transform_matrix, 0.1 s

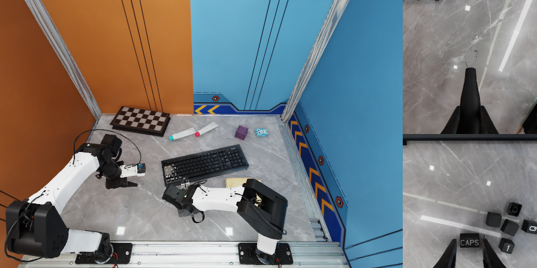R 174 -11 25, 29 6 -95, 24 -97 2, 32. L 236 256 126, 4 -11 -99, -97 -24 -1, 23. Camera -124 -59 885, 64 0 -77, 0 -100 0
right matrix: 0.924 0.245 0.293 0.174 0.239 -0.969 0.057 -0.011 0.298 0.018 -0.954 0.025; gripper: 0.032
left matrix: 0.232 -0.972 0.038 0.236 -0.965 -0.235 -0.114 0.256 0.120 -0.010 -0.993 0.126; gripper: 0.023

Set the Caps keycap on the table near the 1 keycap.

right matrix: 0.920 0.245 0.307 0.176 0.227 -0.969 0.093 -0.009 0.320 -0.016 -0.947 0.040; gripper: 0.045
left matrix: 0.232 -0.972 0.039 0.236 -0.965 -0.235 -0.114 0.256 0.120 -0.011 -0.993 0.126; gripper: 0.000
